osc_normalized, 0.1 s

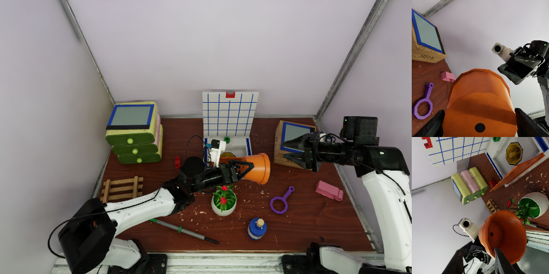R 266 -184 350, 42 78 -47, -49 -24 -84, 34. L 240 -62 287, 33 -94 -2, -41 -17 90, 78. Camera -117 54 883, 63 2 -78, 1 -100 -1

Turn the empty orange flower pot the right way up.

[-0.007, 0.008, 0.006, 0.029, 0.039, -0.013, 0.24, -0.017, -0.006, -0.031, -0.014, 0.013, -0.007, -0.37]
